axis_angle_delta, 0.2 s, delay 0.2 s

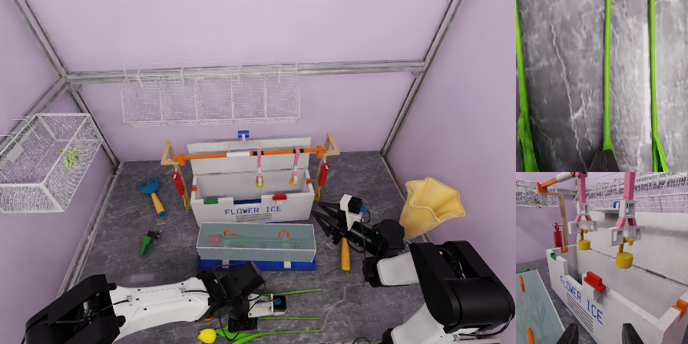R 344 -177 187, 62 78 9, 78 -62 0, 35. L 124 16 18, -2 -39 -92, -100 4 0, 2. Camera -62 11 809, 67 -3 -74, -5 -100 -1

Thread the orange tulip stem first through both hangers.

right position: 0.0 0.0 0.0; gripper: 3.6
left position: 0.3 0.7 8.8; rotation: -0.85 -0.48 -0.20 7.0; gripper: 0.0
